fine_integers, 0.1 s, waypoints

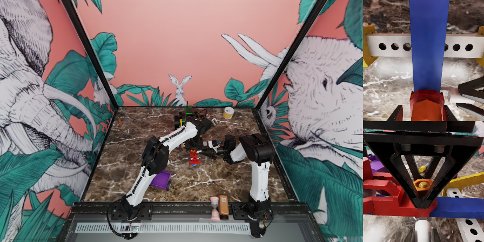R 313 -62 59, -3 100 -6, 100 3 3, 16. L 308 -10 86, 0 1 -100, 6 -100 -1, 41. Camera -118 71 880, 63 -2 -77, 0 -100 2
31255,-6234,5865,-12168,-12922,-11813,1596,30758,-965,8586,-31258,-862,67,4052

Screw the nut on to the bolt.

31286,-6230,5560,-12253,-12866,-11702,32,30998,-1371,8958,-29121,-11930,-43,4082
